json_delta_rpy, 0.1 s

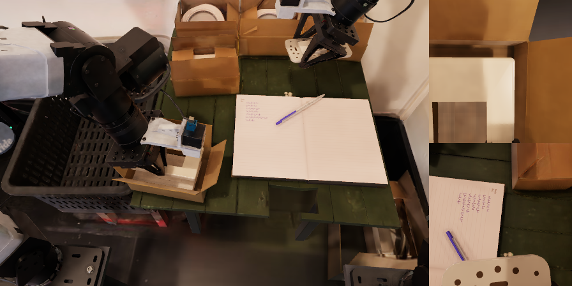R 396 -128 148, -4 51 -86, 99 10 2, 66. L 167 121 79, -13 -30 -95, -99 12 10, 15. Camera -65 -11 550, 52 7 -85, 8 -100 -4

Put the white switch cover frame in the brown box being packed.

{"right": {"grip": 0.63}, "left": {"position": {"x": 1.3, "y": -0.8, "z": -4.6}, "grip": 0.10}}
